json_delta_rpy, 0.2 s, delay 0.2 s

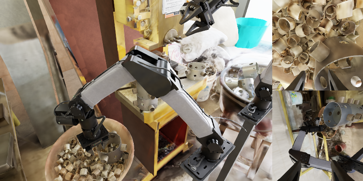R 267 57 377, 27 78 -57, -15 -55 -82, 55. L 293 482 -6, -2 -1 -100, -5 -100 1, 43. Camera -134 585 568, 66 -47 -59, -61 -79 -5

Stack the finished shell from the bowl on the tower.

{"right": {"position": {"x": 0.1, "y": 0.0, "z": 0.4}, "rotation": {"roll": -0.2, "pitch": 0.1, "yaw": 0.0}, "grip": 0.61}, "left": {"position": {"x": 0.0, "y": -0.4, "z": 0.1}, "grip": 0.48}}
